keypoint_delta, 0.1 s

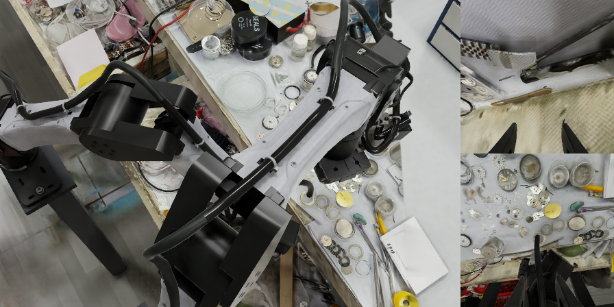R 140 709 320, -1 100 -1, 33 0 -94, 30. L -60 953 273, -40 92 -2, 7 1 -100, 44. Camera 823, 0 90 44, 100 0 0

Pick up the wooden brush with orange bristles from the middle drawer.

R500500500501500496498500504 L493520501493498506492497497
